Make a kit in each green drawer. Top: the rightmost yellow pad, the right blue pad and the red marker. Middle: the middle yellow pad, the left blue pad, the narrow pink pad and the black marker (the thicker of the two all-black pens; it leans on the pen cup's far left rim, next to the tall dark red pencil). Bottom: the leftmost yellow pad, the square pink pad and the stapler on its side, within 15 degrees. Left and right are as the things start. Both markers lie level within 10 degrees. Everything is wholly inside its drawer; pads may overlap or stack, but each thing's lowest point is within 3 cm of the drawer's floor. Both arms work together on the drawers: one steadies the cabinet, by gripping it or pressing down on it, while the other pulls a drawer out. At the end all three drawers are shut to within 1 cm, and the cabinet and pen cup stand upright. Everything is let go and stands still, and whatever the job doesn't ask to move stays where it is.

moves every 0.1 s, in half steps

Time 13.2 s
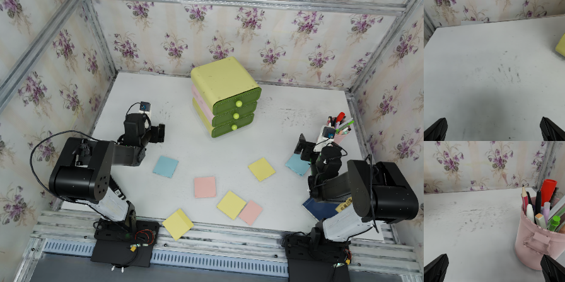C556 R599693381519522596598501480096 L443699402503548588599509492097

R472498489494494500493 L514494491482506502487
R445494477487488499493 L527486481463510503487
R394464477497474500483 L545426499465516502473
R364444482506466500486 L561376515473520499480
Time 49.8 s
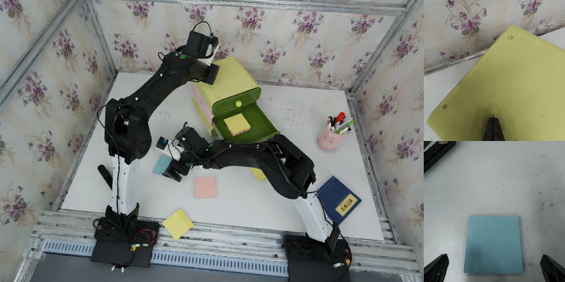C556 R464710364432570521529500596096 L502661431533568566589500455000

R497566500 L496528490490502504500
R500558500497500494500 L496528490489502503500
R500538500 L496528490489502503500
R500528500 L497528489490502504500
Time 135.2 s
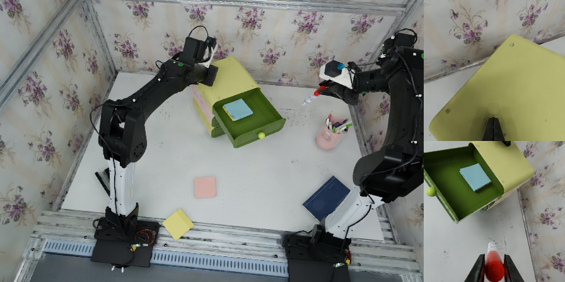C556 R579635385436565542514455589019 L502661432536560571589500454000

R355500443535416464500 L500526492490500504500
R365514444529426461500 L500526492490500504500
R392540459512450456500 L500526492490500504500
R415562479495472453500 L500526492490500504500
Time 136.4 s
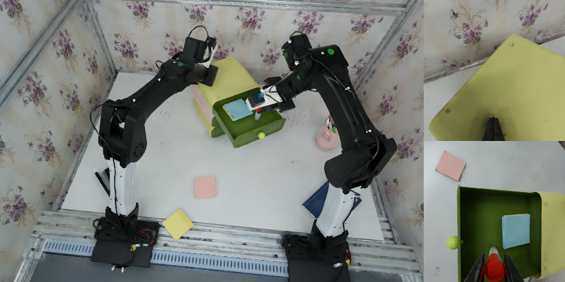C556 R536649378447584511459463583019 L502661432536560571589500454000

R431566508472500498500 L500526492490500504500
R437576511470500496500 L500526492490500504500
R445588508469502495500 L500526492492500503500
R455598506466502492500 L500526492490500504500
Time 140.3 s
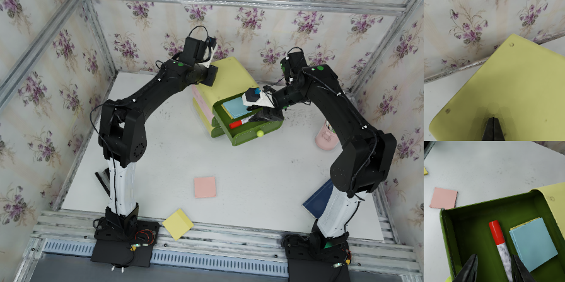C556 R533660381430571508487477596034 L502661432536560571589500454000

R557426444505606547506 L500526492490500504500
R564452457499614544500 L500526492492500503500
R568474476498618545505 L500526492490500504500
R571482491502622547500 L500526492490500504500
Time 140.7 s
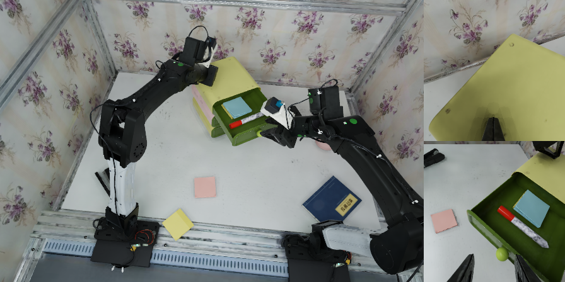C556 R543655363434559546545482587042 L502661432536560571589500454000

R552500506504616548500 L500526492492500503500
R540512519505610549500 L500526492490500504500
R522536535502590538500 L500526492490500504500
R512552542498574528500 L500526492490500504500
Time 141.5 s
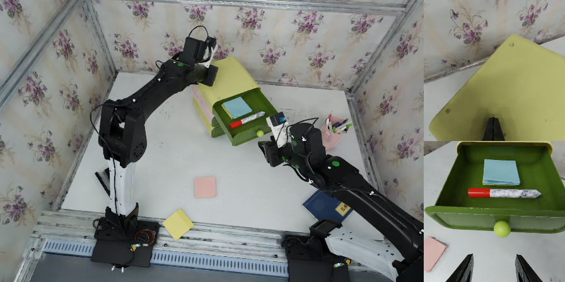C556 R546669361459555573587500549043 L502661432536560571589500454000

R509472520516512507500 L500526492490500504500
R507476518516510507500 L500526492492500503500
R506480514513508504500 L500526492492500503500
R503484508510504504500 L500526492490500504500
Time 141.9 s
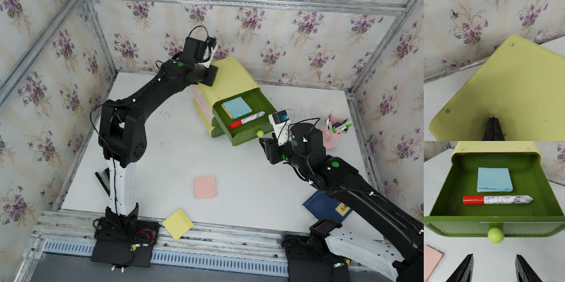C556 R546666363462551577590500544043 L502661432536560571589500454000

R501488504506502503500 L500526492490500504500
R500494500 L500526492490500504500
L500526492490500504500
R500504500 L500526492492500503500
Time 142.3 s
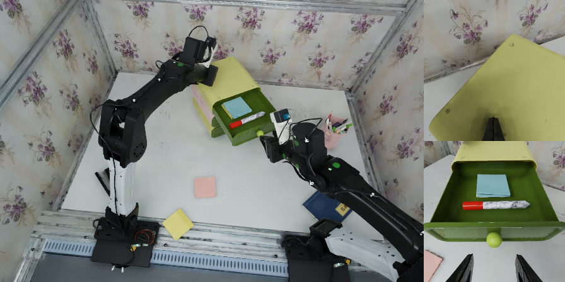C556 R547665363462548579590500544043 L502661432536560571589500454000

R499504499 L500526492490500504500
L500526492490500504500
L500526492490500504500
L500526492490500504500
L500526492490500504500
L500526492492500503500
L500526492490500504500
L500526492490500504500
R489514520501498501500 L500526492490500504500
R477526541506498503500 L500526492490500504500
R471528556506498503500 L500526492490500504500
R470516560507498504500 L500526492492500503500
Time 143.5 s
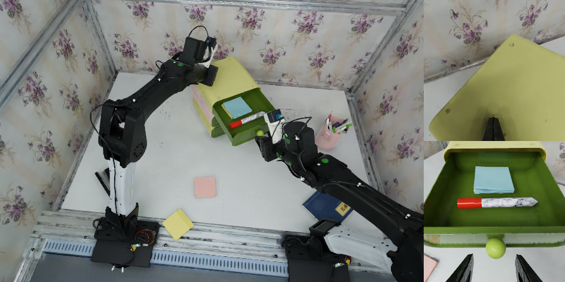C556 R544672368463551577590500544043 L502661432536560571589500454000

R467486568514498508500 L500526492490500504500
R462466580521498510500 L500526492490500504500
R455454598526498511500 L500526492490500504500
R448450614528498514500 L500526492490500504500
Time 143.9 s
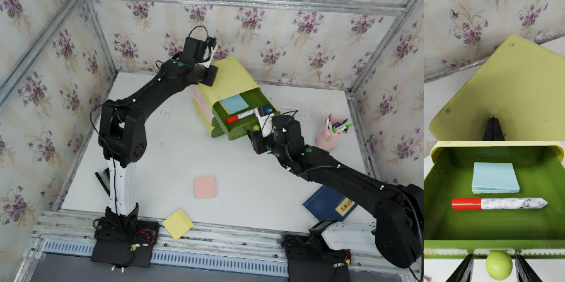C556 R538676378462550578590500544043 L502661432536560571589500454000

R444454621527498512500 L500526492490500504500
R444460621526500511500 L500526492492500503500
R452462610524500510500 L500526492492500503500
R458466598520500508500 L500526492490500504500
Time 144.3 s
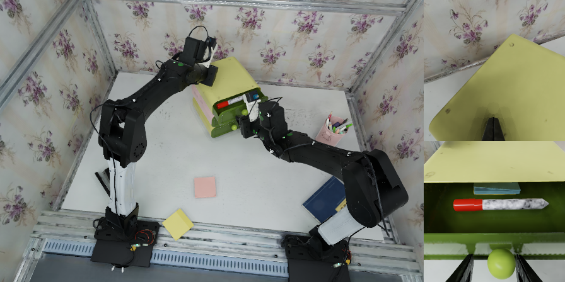C556 R530677395460545580590500544043 L502661432536560571589500454000

R467464583518500507500 L500526492490500504500
R471462573516500507500 L500526492490500504500
R484464548514498505500 L500526492490500504500
R491464533513498504500 L500526492490500504500
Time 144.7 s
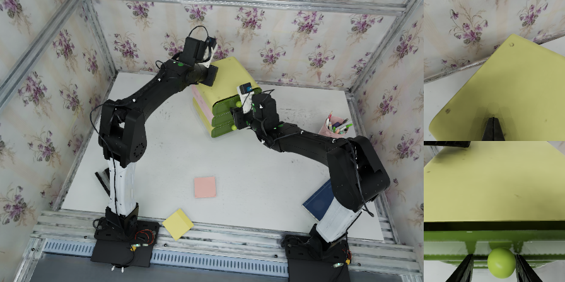C556 R526677403460543581590500544043 L502661432536560571589500454000

R496464521513498504500 L500526492492500503500
R497464520513500504500 L500526492492500503500
R497466520513500504500 L500526492490500504500
R497466520511500503500 L500526492490500504500
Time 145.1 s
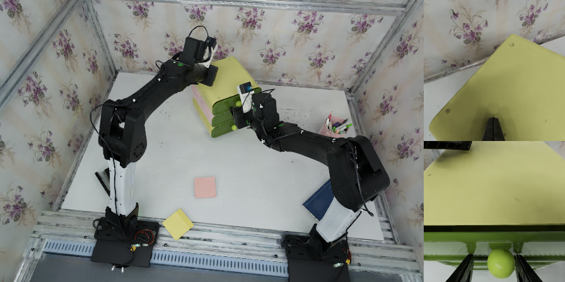C556 R526676404460542581590500544043 L502661432536560571589500454000

R511438491523500511500 L500526492490500504500
R525416460534500516500 L500526492490500504500
R541466417537500519500 L500526492492500503500
R552518392536500518500 L500526492490500504500
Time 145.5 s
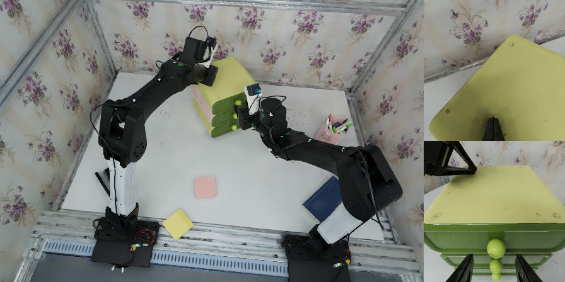C556 R530670397457527586590500544043 L502661432536560571589500454000

R548596399517500508500 L500526492490500504500
R540640416501500499500 L500526492492500503500
R522588452 L500526492492500503500
R508536477 L500526492490500504500
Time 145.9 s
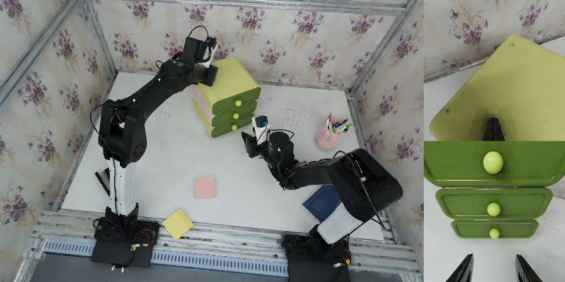C556 R537689385457528586590500544043 L502661432536560571589500454000

R500494492509502503500 L500526492490500504500
R500490492506502503500 L500526492490500504500
R503506489 L500526492492500503500
R504514490 L500526492492500503500
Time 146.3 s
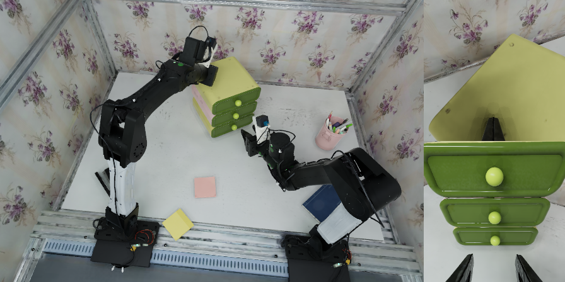C556 R536686385457522587590500544043 L502661432536560571589500454000

R505516489 L500526492490500504500
R504514490 L500526492490500504500
R503510494 L500526492490500504500
R503504497 L500526492492500503500
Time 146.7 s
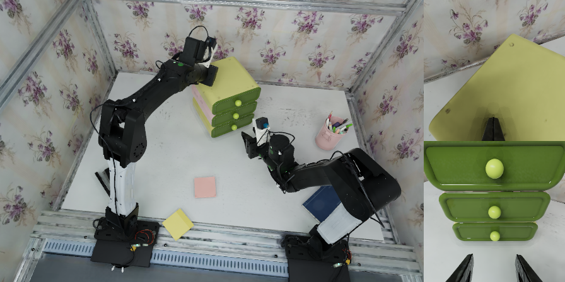C556 R536688384458524587590499544043 L502661432536560571589500454000

L500526492490500504500
L500526492490500504500
L500526492490500504500
L500526492490500504500
L500526492492500503500
L500526492490500504500
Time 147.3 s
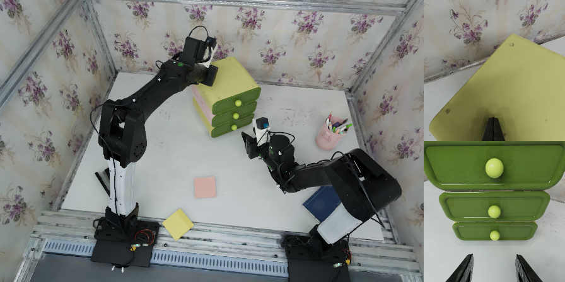C556 R536688384458524587590499544043 L502661432536560571589500454000

L500526492490500504500
L500526492492500503500
L500526492490500504500
L500526492490500504500
R490524519497498500500 L500526492492500503500
R482548536494498497500 L500526492490500504500
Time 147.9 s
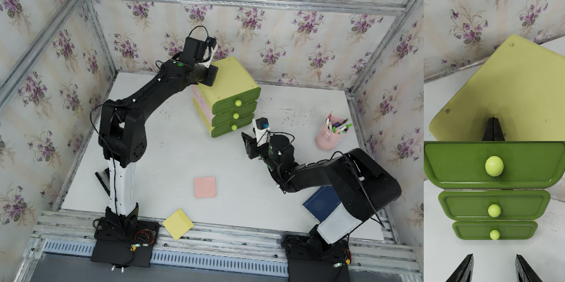C556 R536690385458526587590499544043 L502661432536560571589500454000

R472578554489498495500 L500526492490500504500
R468586564489498495500 L500526492492500503500
R468576570491498497500 L500526492490500504500
R471572570491498497500 L500526492490500504500
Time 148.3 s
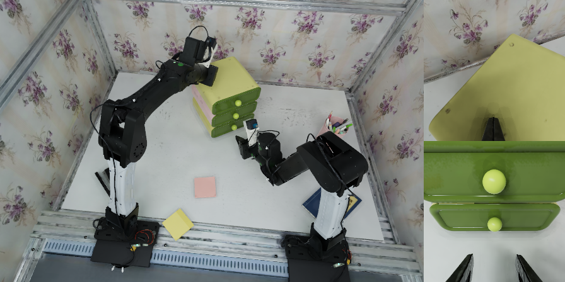C556 R533705391459536584590499544043 L502661432536560571589500454000

R470546565 L500526492492500503500
R470526560 L500526492492500503500
R471510556 L500526492490500504500
R472506554501498501500 L500526492490500504500
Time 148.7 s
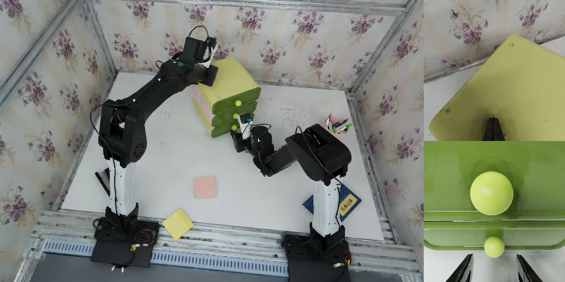C556 R528708402459536584590499544043 L502661432536560571589500454000

R482512536 L500526492492500503500
R490520519 L500526492492500503500
R496524507 L500526492490500504500
R497522506 L500526492490500504500
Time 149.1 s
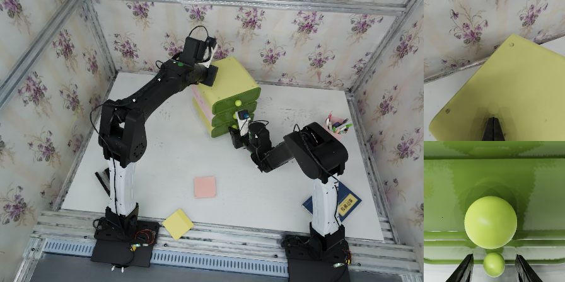C556 R527708405459535584590499544043 L502661432536560571589500454000

R497520506499498499460 L500526492490500504500
R496518507499498499460 L500526492490500504500
R497514506499498499479 L500526492492500503500
R497514506499500499479 L500526492492500503500
R497514506499500499479 L500526492490500504500
R514516474494500497490 L500526492492500503500
R529518444489500495490 L500526492492500503500
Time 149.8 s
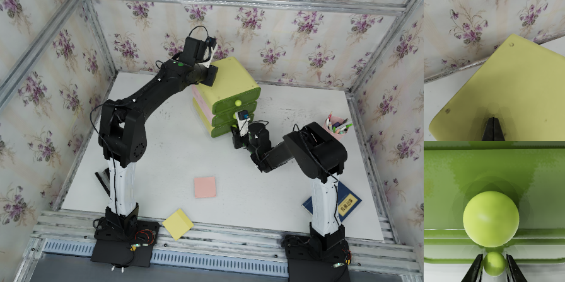C556 R527709404459535584590500544023 L502661432536560571589500454000

R545522410483500492490 L500526492492500503500
R554522390479500490490 L500526492492500503500
R555522386476500488490 L498526493490500504500
R555522386476500488490 L498526493492500503500
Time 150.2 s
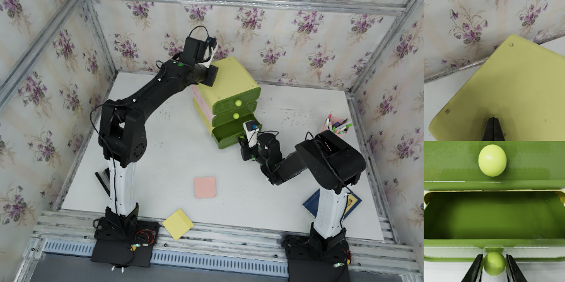C556 R535709389459542581589500545023 L502661432536560571589500454000

R555518392480500489490 L498526493492500503500
R554510399484502490490 L498526493492500503500
R545510413489502492490 L498526493492500503500
R537510425493502493490 L498526493492500503500
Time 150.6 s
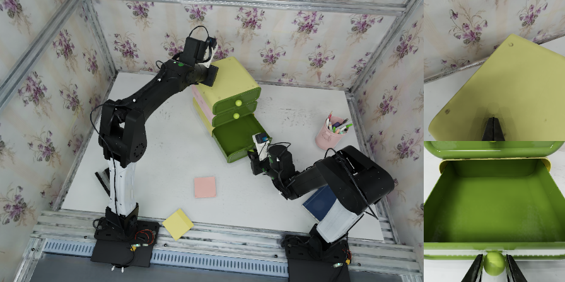C556 R542709374460548578589501545023 L502661432536560571589500454000

R523510453494502494490 L498526493492500503500
R514508474 L498526493492500503500
R507508487 L498526493492500503500
R505508489 L498526493492500503500
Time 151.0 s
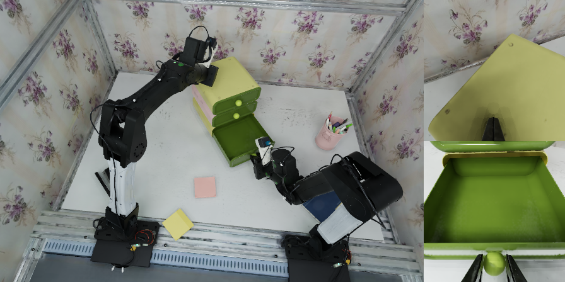C556 R544709371460549578589501545023 L502661432536560571589500454000

R505508489 L498526493492500503500
R507508490 L498526493492500503500
R507508490 L498526493492500503500
R507508493 L498526493492500503500
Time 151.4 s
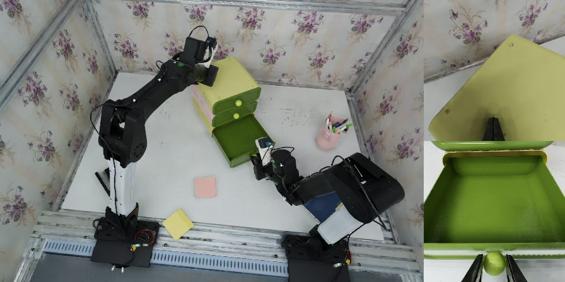C556 R544709370461549578590501545023 L502661432536560571589500454000

R506508494 L498526493492500503500
R504508496 L498526493492500503500
R506508497 L498526493492500503500
R506508497 L498526493490500504500
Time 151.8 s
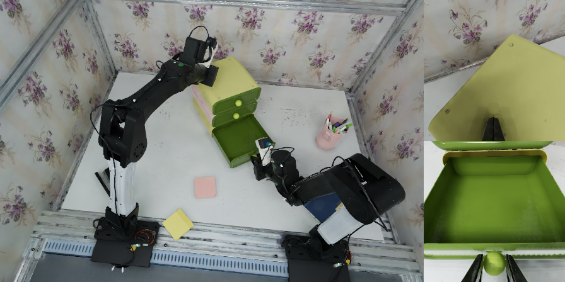C556 R544709370461549578590501544023 L502661432536560571589500454000

R504508499 L498526493492500503500
R504508499 L498526493492500503500
R504508499 L498526493492500503500
R504508499 L498526493492500503500
R504508499 L498526493490500504500
R504508499 L498526493492500503500
R504506499 L498526493492500503500
R504506499500500497527 L493496485486496503500
R504506499500500497527 L488468475482492505500
R501506499499500499523 L458450445479480502514
R487482510506498508500 L427434423482468496510
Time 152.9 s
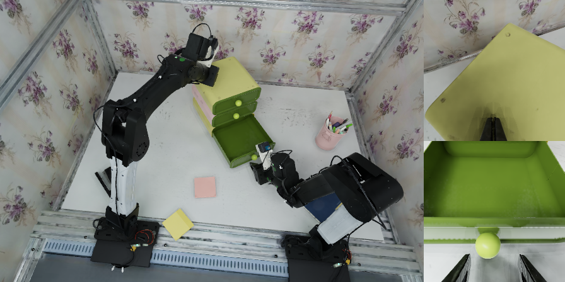C556 R547714367466556576590496544048 L502661427534568565590498456007

R480466517510498513500 L388444403483456495519
R480466517510498513500 L358456390484446493511
R524484476494518506500 L350472393487442493519
R567504437480538497500 L356468410498440490513
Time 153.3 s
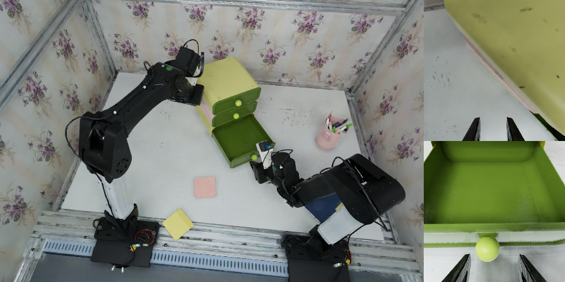C556 R547711367467554577591498541048 L484670403517585549596495474030

R530480403480542497517 L360452431511438489518
R479468387482540499517 L368448438518438487512
R422482394477534495523 L372454442521440487518
R411500416474540489515 L376468444520442488512
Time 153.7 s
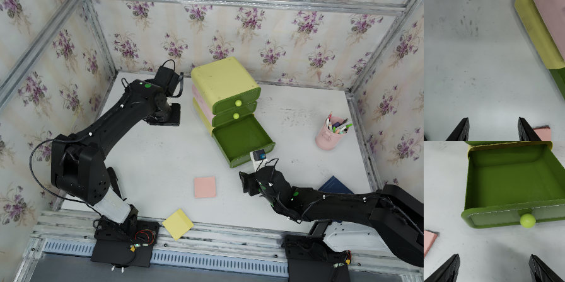C556 R534702350469557576594504535075 L464677384504592540600496499053

R414524439474546483521 L379480447518444490518
R420538447476548479513 L383486448520446491512
R417536453481548482511 L383494448518448493517
R409532453484544485505 L385498449518452495511
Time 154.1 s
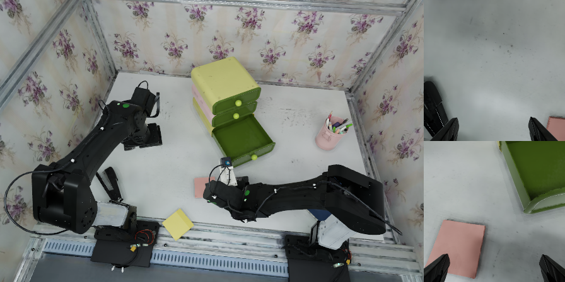C556 R510706341483568571598502521095 L445686366494596528597499524075

R419526454490534487500 L386502451518454495509
R436522457494526489500 L389506454517458497500
R483514475498520487500 L388508455517458500500
R515508490501514487500 L385508458518460504500
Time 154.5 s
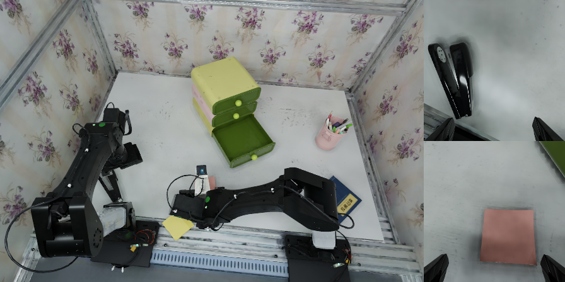C556 R494709335488572569599504513096 L429694350490598516589501545081

R535504501503512486500 L395502470521464507500
R533502504504508487500 L404496482523466511500
R528500505505506489500 L432478515526482514500
R524500504505504489500 L451468536530492515500
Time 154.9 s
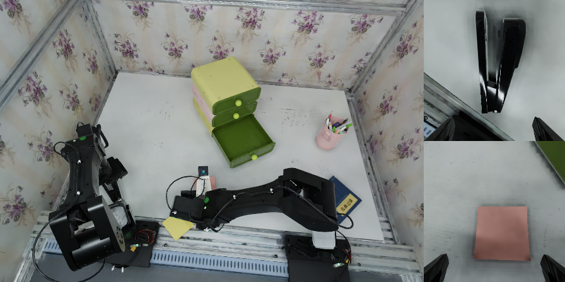C556 R496709334492572569600502510096 L418701337491599506577503563081

R520500503506504491500 L461460551533500518500
R514500503504502493500 L465460553533500518500
R509500503 L465460553534498519500
R504502501 L464460554534496519500
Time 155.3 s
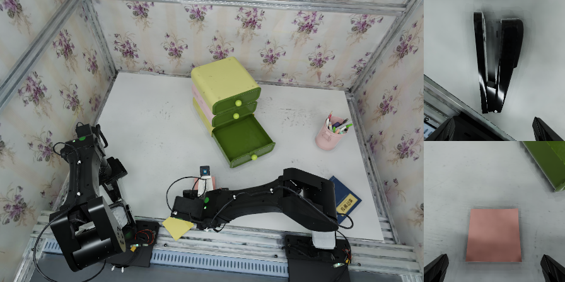C556 R498709335496571570600498508096 L418701337491599507579503562081

L467462551533496518500
L470468546526496514500
L475474537520498511500
L482484527513498510500
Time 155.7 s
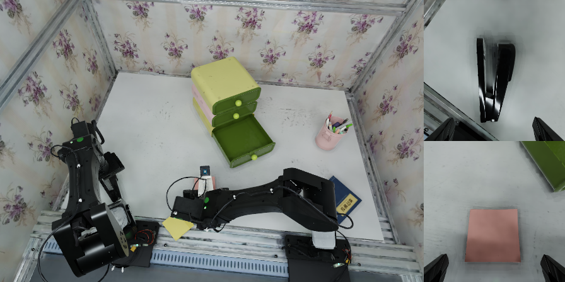C556 R499709335496571571600498508096 L415697343486597518578500563081

L489492517507500507500
L493496507
hold
hold
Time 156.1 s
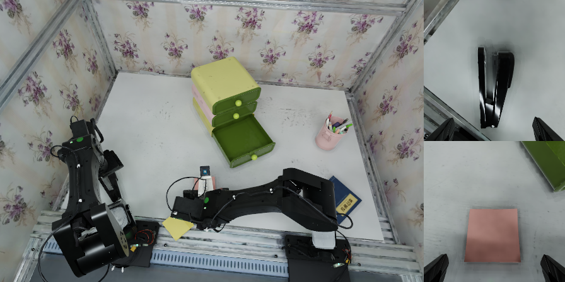C556 R499709335496571570600498508096 L413696344483596520577500563081

hold
hold
R493518513500500503500 L499528504504500501500
R485534524500500506500 L497556511509498503500
R489548523 L500582506507498501500
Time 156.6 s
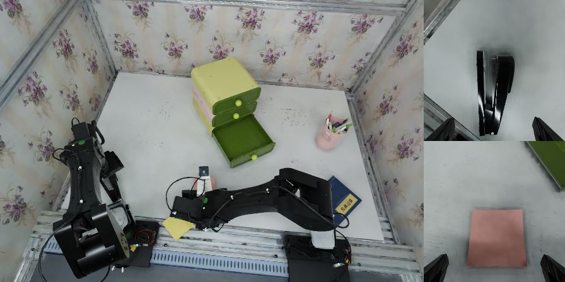C556 R497712336495570571600499508096 L413700345482596522577500563081

R499552516500500500500 L501588499
R500542506 L497574506
R499532501499498499500 L495564511
R500518500 L500564503499498499500
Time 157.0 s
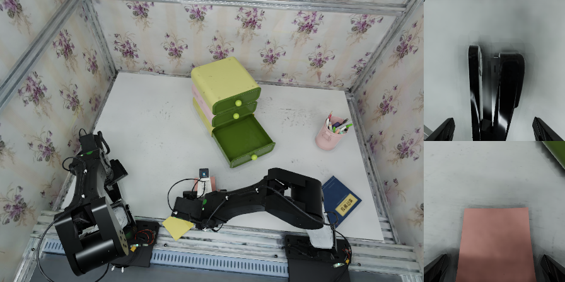C556 R497718338496570571600499507096 L413711345482596523577499563081

R501512499 L506568491494498497500
R504510499 L505550489494498497500
R506510497 L504532490
R506510497 L501516496
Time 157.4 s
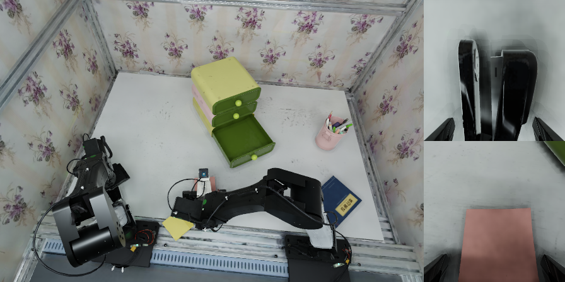C556 R497718338495570571600499507096 L413717344482596522577500563081

R506510497 L504514493
R506510497 L505516489
R506510497 L505516486496498496500
R506510497 L505514486496498496460
